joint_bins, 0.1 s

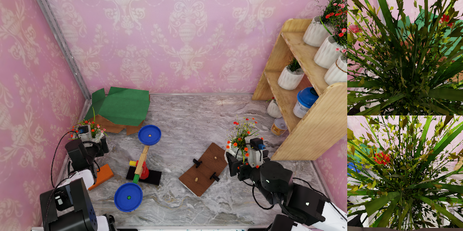R joints 53 36 36 -20 33 13, 228 -158 255, 90 29 -31, 30 -95 -2, 83. L joints 24 79 26 29 15 5, 368 422 114, 91 12 -41, 15 -99 4, 88. Camera -117 69 891, 62 0 -78, 0 -100 0

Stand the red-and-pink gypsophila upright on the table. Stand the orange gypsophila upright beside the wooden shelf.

124 123 124 125 134 131 215 131 137 128 136 122 125 226
